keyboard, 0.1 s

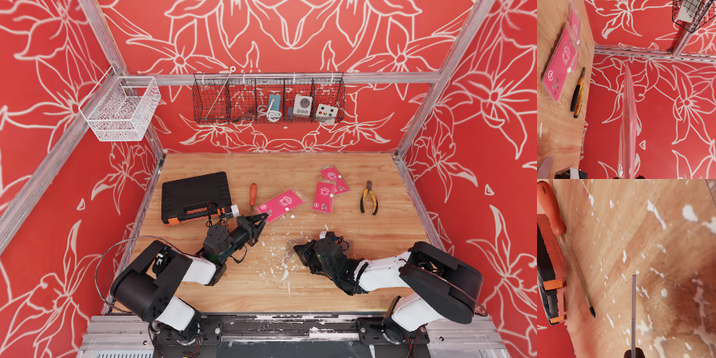R 95 835 376, -57 54 62, 37 84 -39, 1. L -20 719 432, 73 3 68, -3 -100 7, 9. Camera 875, -1 77 64, 100 1 0

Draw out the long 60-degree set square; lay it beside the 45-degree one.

R> d1 s1 z21 L> x4
